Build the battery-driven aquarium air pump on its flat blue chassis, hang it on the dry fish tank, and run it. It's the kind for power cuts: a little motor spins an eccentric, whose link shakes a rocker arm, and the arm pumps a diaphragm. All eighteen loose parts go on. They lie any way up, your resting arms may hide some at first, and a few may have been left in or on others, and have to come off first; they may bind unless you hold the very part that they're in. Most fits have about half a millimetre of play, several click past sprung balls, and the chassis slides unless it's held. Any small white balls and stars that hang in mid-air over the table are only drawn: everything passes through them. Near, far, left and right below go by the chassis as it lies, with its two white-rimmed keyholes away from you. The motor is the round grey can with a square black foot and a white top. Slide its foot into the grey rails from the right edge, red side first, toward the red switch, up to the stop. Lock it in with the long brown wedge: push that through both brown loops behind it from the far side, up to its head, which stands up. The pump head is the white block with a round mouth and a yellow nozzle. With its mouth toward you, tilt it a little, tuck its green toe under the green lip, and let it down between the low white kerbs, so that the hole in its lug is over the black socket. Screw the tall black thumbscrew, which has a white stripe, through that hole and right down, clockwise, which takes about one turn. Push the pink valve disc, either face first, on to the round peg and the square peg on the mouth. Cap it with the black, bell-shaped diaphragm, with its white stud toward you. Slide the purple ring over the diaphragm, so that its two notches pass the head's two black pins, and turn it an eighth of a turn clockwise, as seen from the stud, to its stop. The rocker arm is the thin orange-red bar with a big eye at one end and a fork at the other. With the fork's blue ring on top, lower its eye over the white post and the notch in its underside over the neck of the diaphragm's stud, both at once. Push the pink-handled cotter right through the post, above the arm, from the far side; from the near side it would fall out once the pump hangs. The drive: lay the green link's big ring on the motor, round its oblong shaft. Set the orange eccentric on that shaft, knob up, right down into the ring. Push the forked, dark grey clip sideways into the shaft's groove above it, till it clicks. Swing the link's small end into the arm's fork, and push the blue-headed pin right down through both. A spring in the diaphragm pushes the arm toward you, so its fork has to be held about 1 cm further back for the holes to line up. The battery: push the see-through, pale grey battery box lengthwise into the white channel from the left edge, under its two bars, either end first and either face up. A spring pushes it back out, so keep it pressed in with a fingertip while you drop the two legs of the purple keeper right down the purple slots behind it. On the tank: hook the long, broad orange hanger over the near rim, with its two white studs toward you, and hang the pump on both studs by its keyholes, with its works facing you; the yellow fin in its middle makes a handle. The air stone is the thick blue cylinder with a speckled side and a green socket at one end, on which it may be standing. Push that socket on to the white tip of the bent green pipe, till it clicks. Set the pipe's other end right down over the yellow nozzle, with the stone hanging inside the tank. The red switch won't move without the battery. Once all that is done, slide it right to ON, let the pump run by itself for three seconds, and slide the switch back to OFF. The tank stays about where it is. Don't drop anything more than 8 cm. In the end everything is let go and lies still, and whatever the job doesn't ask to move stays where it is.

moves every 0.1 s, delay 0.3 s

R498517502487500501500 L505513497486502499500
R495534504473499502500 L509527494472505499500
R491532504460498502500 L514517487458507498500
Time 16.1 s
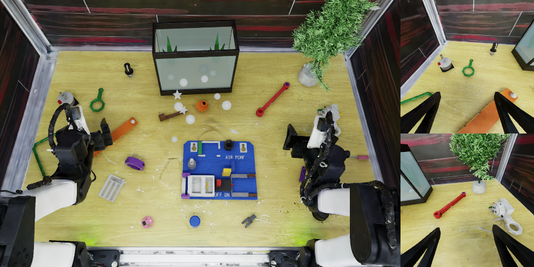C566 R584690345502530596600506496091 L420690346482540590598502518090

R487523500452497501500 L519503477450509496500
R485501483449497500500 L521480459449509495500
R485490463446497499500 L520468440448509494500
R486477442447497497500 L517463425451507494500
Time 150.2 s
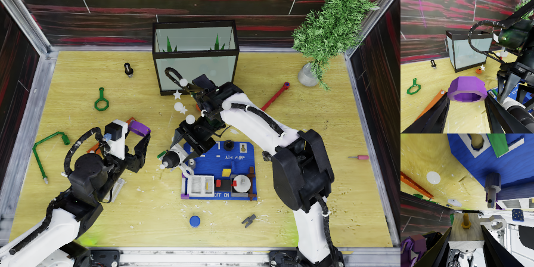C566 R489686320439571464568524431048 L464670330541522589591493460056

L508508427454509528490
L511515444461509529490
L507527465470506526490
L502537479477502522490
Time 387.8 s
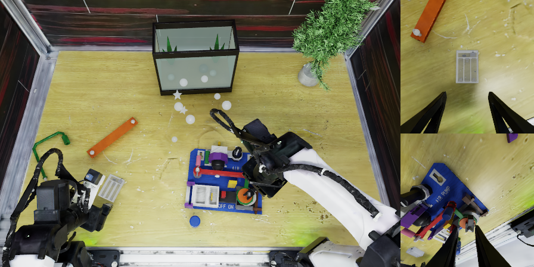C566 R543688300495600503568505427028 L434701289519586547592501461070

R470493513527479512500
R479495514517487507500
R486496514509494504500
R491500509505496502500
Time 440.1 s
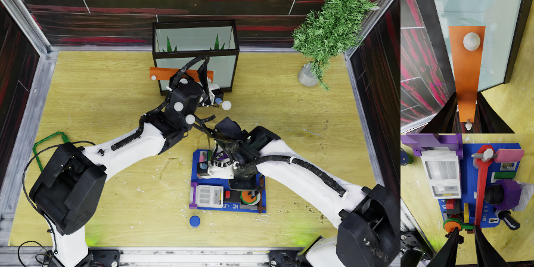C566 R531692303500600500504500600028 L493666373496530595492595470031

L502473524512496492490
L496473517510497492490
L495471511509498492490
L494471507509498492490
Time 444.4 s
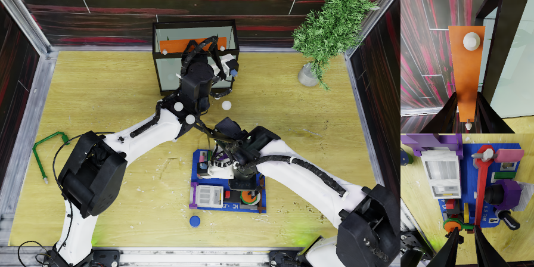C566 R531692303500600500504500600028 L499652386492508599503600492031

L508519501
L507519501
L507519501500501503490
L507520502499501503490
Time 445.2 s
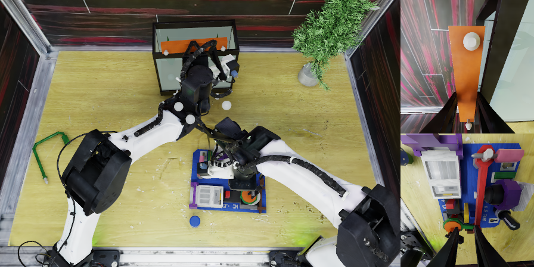C566 R531692303500600500504500600028 L500653387492505600504600496031

L502515500496500503490
L502515500496500503490
L502515500496500503490
L502512499495501503490
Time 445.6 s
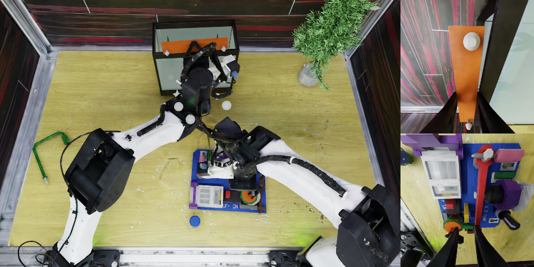C566 R531692303500600500504500600028 L500653387492503600505600498031

L501510499495501503490
L500508499494501503490
L498506499493501503490
L498505498493502503490
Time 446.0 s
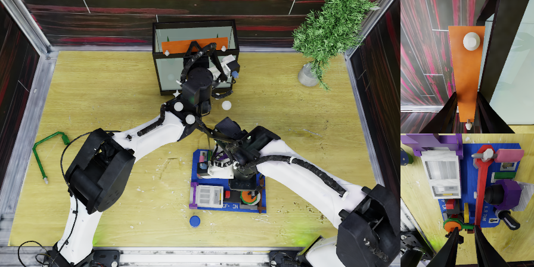C566 R531692303500600500504500600028 L500653387492502600505600498031

L499505498493502503490
L499507498494502503490
L499508498495501502490
L498508498495501502490
L498508498495501502490
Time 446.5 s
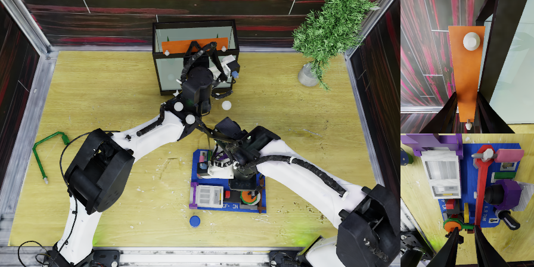C566 R531692303500600500504500600028 L501653387493503600504600497031

L498509498494501503490
L498509498494501503490
L498509498494501503490
L498509498495501502490
L498508498495501502490
L498508498495501502490
L498509498494501503490
L499506498495501503490
L499502499496502503490
L499499499497502502490
L500496499498502503490
L502497497497502503490
L502497495496502502490
L502497494495502502490
L502497493494502502490
L502497493495502502490
L502497494496502501490
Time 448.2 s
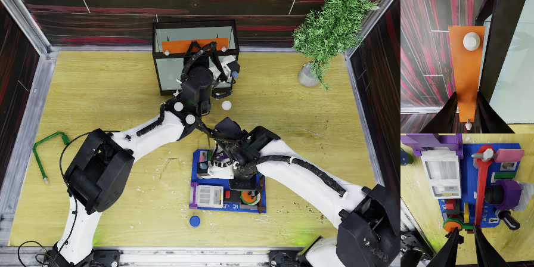C566 R531692303500600500504500600028 L501653387493504600503600497031

L501499495497501500490
L499492497
L499492497
L499494497
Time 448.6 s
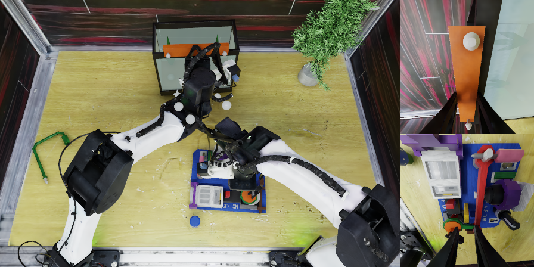C566 R531692303500600500504500600028 L501656386494509599501600491031

L499497497
L499497497
L499497497
L499497497
L499497497
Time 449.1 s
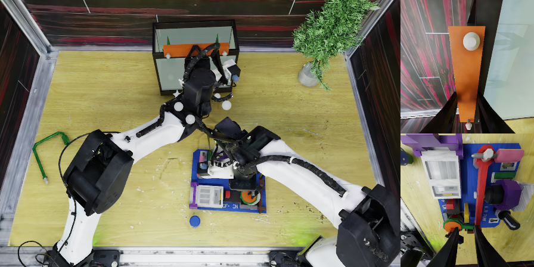C566 R531692303500600500504500600028 L501656386494508599501600492031

L499497497
L499497497
L499497498
L499497498
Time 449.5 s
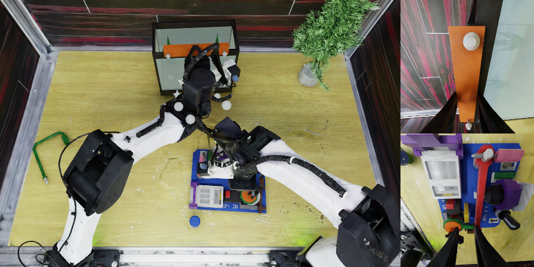C566 R531692303500600500504500600028 L501656386494508600502600492031

L497497500
L495498503498500500490
L495498505
L496498506
L498498505
L498497505
L499498503500500501490
L501499502
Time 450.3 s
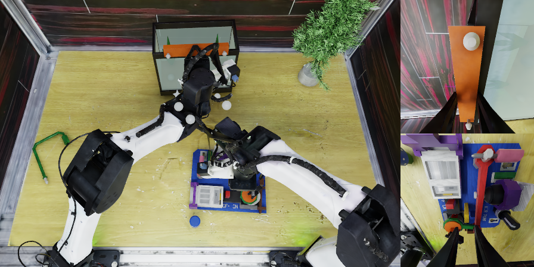C566 R531692303500600500504500600028 L501656386495508600502600492031

L501500502502500502490
L499501502503500502490
L498503503503500502490
L499504503503500502490
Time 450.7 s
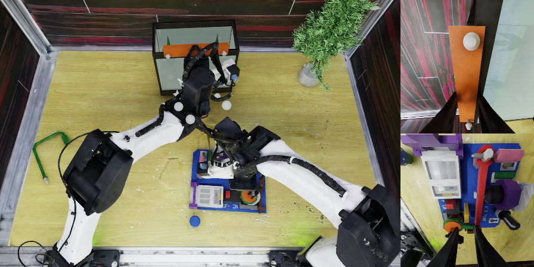C566 R531692303500600500504500600028 L501657387495509599503600491031

L499503503
L499503503
L499503503
L499503503
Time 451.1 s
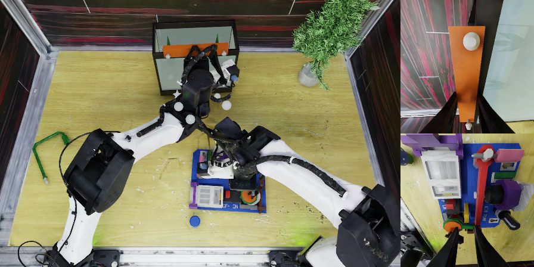C566 R531692303500600500504500600028 L501657387495507600503600494031

L499503503
L499503502
L500502502
L501501501
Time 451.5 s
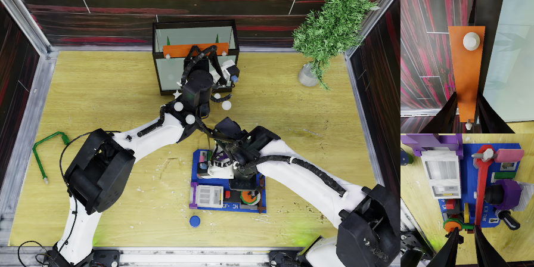C566 R531692303500600500504500600028 L501657387495506600503600494031

L502501501
L501501500500500500514
L500500500500500500508
L500502500500500500511
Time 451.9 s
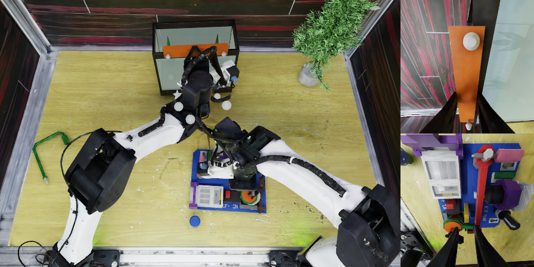C566 R531692303500600500504500600028 L501657387494506600502600495031

L498492500503499497500
L498489499504499495509
L498490499504499495506
L498488500504499495500
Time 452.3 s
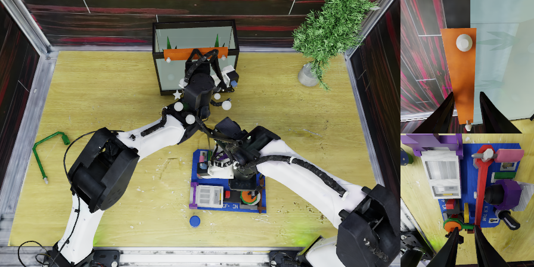C566 R531692303500600500504500600028 L501662387495509599498600491041

L498487500504499495500
L499486493504499495500
L499486486504499495500
L498486487503498495500
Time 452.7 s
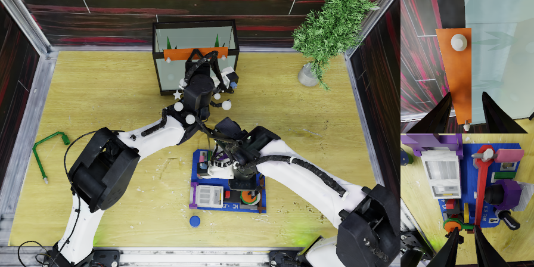C566 R531692303500600500504500600028 L501663387495509599497600491049

L497486484502498496500
L498485482501498497500
L499485480501497497500
L499478483503497495500
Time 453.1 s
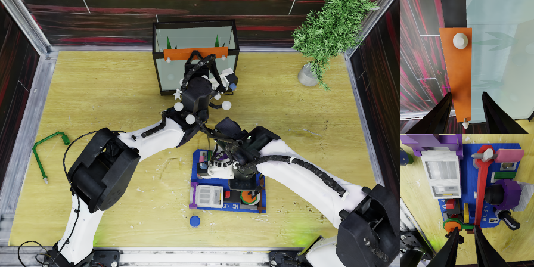C566 R531692303500600500504500600028 L501663386496507600499600493050

L496460490508496491500
L493453492509495490500
L492450491510495489500
L493448489510495488500
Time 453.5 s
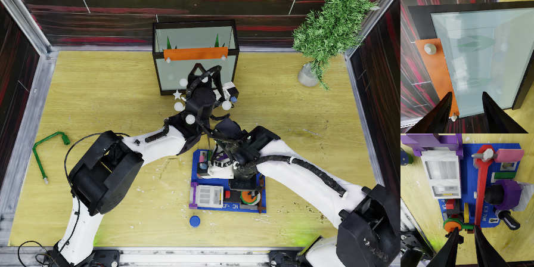C566 R531692303500600500504500600028 L503672380498514599492599486050

L494446490511496488500
L495445494511496488500
L494445496511496487500
L493446498511495487500
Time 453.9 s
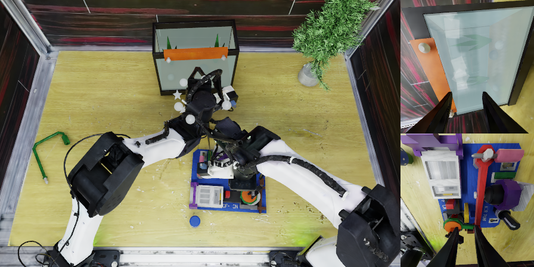C566 R531692303500600500504500600028 L502674379497515599490598484050

L493446498511495487500
L493446498511495487500
L495449498511496488500
L497460499509498490500
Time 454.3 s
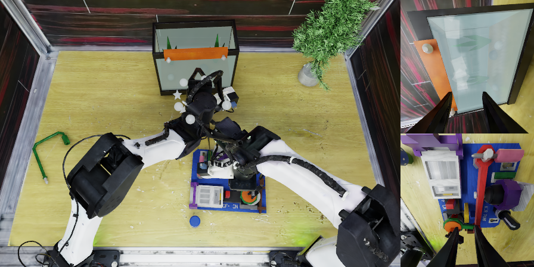C566 R531692303500600500504500600028 L503673377497515599490598485050

L500475500506499493500
L501490501503500497500
L502499501
L502502501
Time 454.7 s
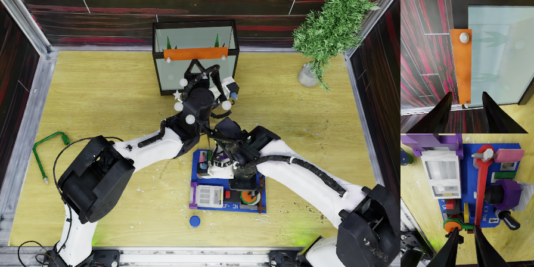C566 R531692303500600500504500600028 L501661377494507600500600493050

L502503501
L502503501
L501503501
L501504500
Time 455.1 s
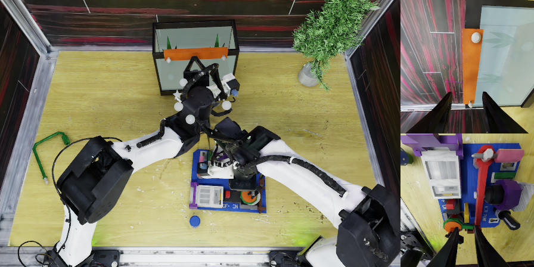C566 R531692303500600500504500600028 L501659377494505600503600495050

L501504500
L501504500
L501504500
L501504500
L500504500
L500504500
L500504500
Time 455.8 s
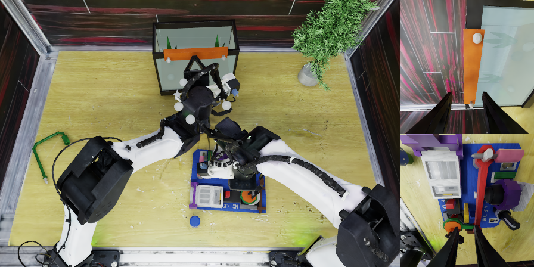C566 R531692303500600500504500600028 L501658377494505600503600495050

L500504500
L500504500
L500504500
R500509501499501500500 L500504500
R501517501 L500504500
R501520502 L500503500
R500521502 L500503500
R498519503 L500503500
R498518503 L500503500
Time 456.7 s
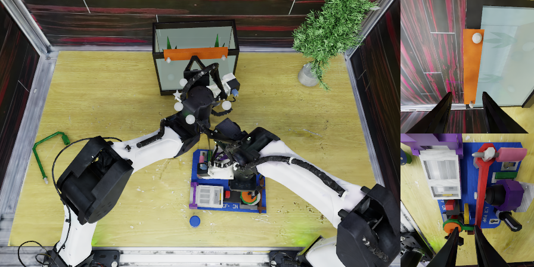C566 R532693303500600500504500600028 L501658377494505600502600495050

R499516503 L500503500
R499515503 L500503500
R499515502 L500502500
R499515501
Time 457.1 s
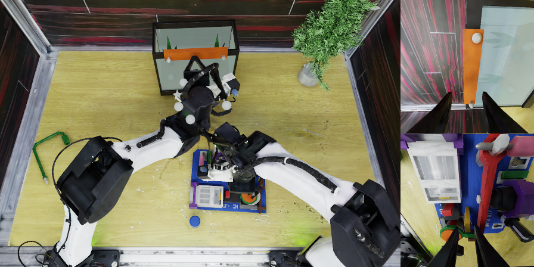C566 R532698303500600500504500600028 L501659377494505600502600495050

R499514501
R499511502
R499509502
R500507501
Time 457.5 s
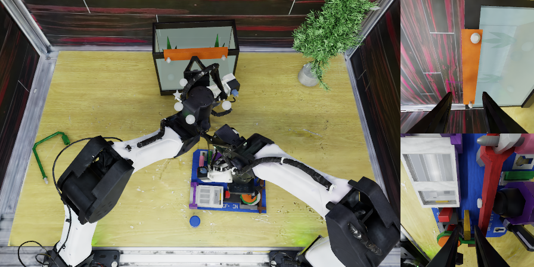C566 R532701303500600500504500600028 L501659377494505600502600495050

R501507500
R501507499
R501506499
R501505499
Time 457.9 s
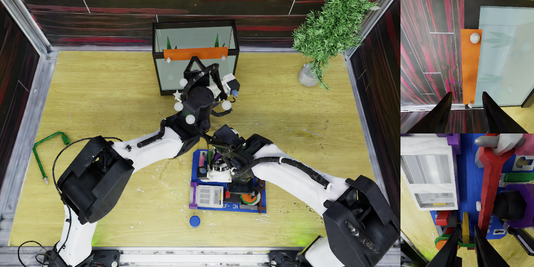C566 R531702304499600501504499600028 L501659377494505600502600495050

R500503500
hold
hold
hold
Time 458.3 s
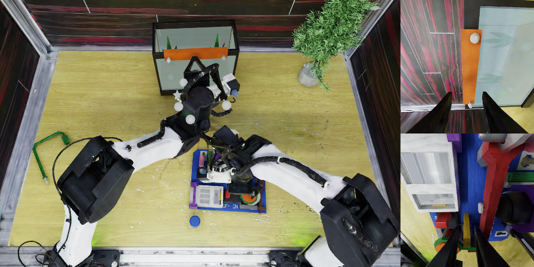C566 R531703303500600500504500600028 L501659377494505600502600495050

hold
L494502494495502496500
L488504489490504491500
L482502486482506480500
L480487486478506468500
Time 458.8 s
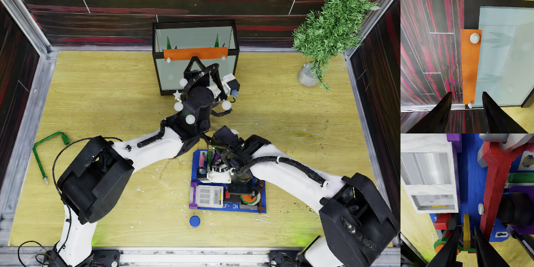C566 R531703303500600500504500600028 L501659377494505600502600495050

R501500500500501500472 L477474489477502460500
R501500500500501500472 L477476489474499457500
R501500500500501499491 L482483487472496458500
R500500500500500500491 L485486484471494459500
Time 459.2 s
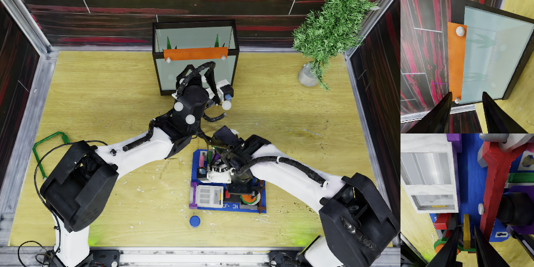C566 R531703304500600500504500600018 L497663373503524597516596476050

R501500500500500499491 L484485480470491461500
L483481477470488461500
R504488496499500498491 L482475476470485462500
R507475493497500497491 L481473473470483463500
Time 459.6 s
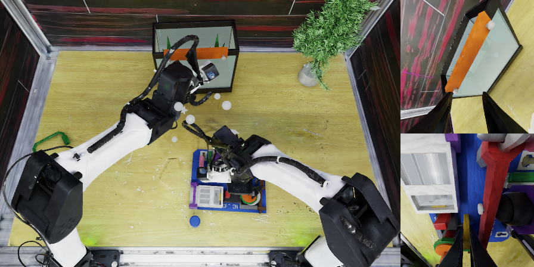C566 R531703304500600500505500600010 L491659372512545589552573456050

R505460494498500498491 L482470473471482465500
R503447497 L482469473472481467500
R497442509506499503491 L485468479477483471500
R492440521513497507491 L488470485480484475500
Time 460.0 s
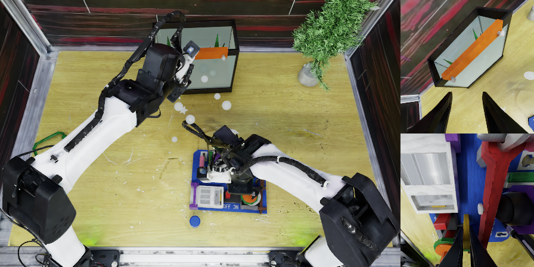C566 R531703303500600499505501600010 L488656369519561577576541449050

R483442548528495512491 L493479495486488482500
R475443572541492516491 L497486504490491488500
R471443590551491517491 L498498503493495494500
R468439603558491518491 L497501500494497497500
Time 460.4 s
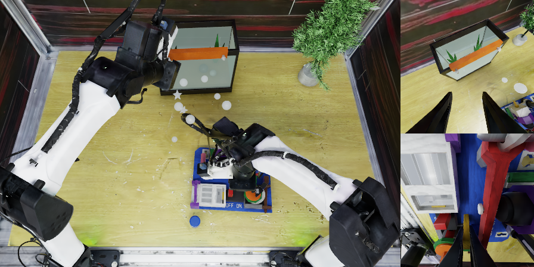C566 R532692303503600496505503600010 L483644366528569567592503460050

R470435608564493516491 L495499496496498499500
R474430607567495515491 L494494498
R479425604570498512491 L494492499
R482415603574501512491 L495492500
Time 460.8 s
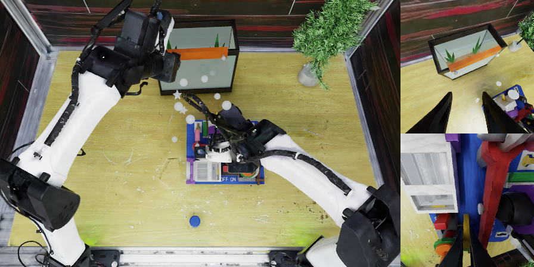C566 R528687319494597522499478597010 L484644368529571564593493464050

R486407598578506511491 L495494500
R489403595581510510491 L497496499
R484416584581513509491 L498499499
R481426574582515507491
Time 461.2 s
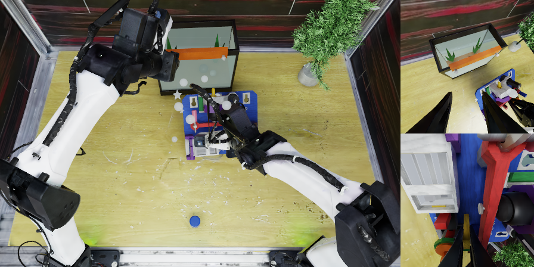C566 R527687339488581558493441580010 L484643367529572563593492465050

R465441561576513508491
R448453551570510510491 L500498501
R443450541564508512491 L500498501
R438452530557505513491
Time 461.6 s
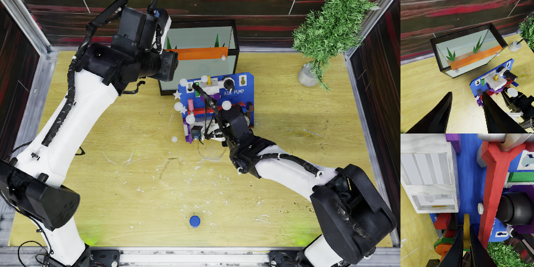C566 R524688354490557581489418556010 L483643367529572563594492466050

R448452520548505512491
R463451512538504511491
R481449505528504509491
R494448504520504507491
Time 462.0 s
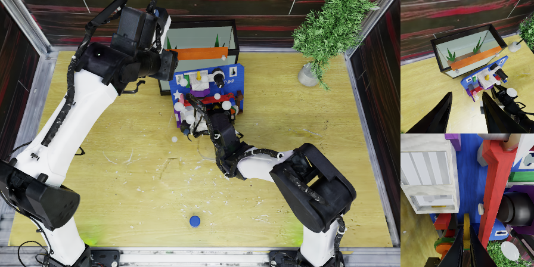C566 R515690364490530595491405530010 L483642367529572563594492466050

R498450505517504508491
R498451505517504508491
R499451505516504509491
R499452506516504510491
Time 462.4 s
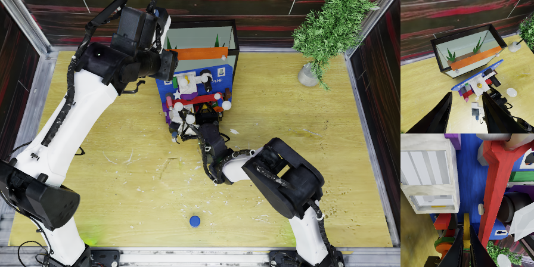C566 R508690365489516598492402516010 L483642367529572563594492466050

R500455506515504511491
R499457505514503513491
R497460504513500514491
R494462503512499515491
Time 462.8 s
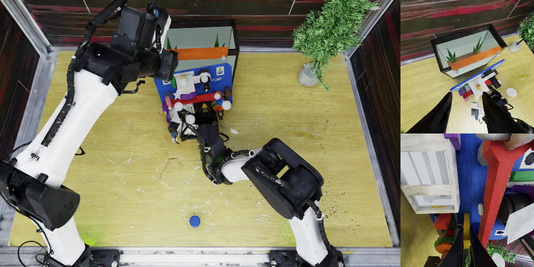C566 R508688365492514599487402513010 L483642367529572563594492466050

R494466502511498514491
R495470501510498512491
R496475500508498511491
R497480500506498508491
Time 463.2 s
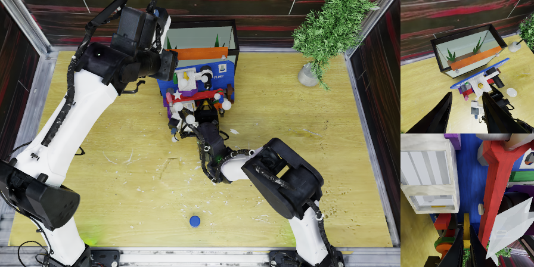C566 R508685366495510599489401510010 L483642367529572563594492466050

R497485499505498506491
R497489499503498504491
R498492499502498502491
R499495499
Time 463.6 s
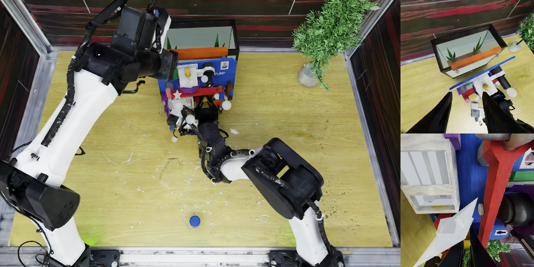C566 R508681366494505600496400505010 L483642367529572563594492466050

R499497500
R500497500
R501497500
R501497500
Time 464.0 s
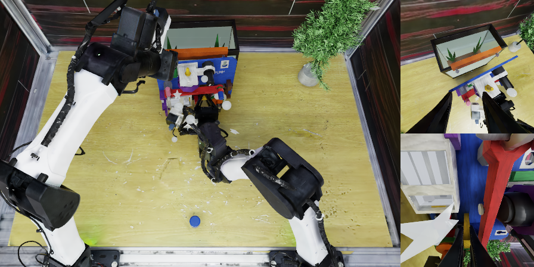C566 R507679366492502600499400502010 L483642367529572563594492466050

hold
hold
R501504500
R501505500
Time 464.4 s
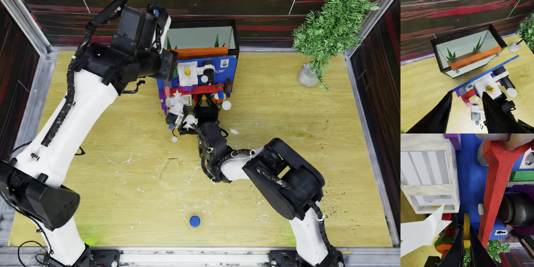C566 R507678366491501600500400501010 L483642367529572563594492466050

R501505500
R502507504499502499491
R503509508
R502511510499503499491
R500513512499503499491
R501518514499503498491
R502526514498504497491
R502531511497503496491
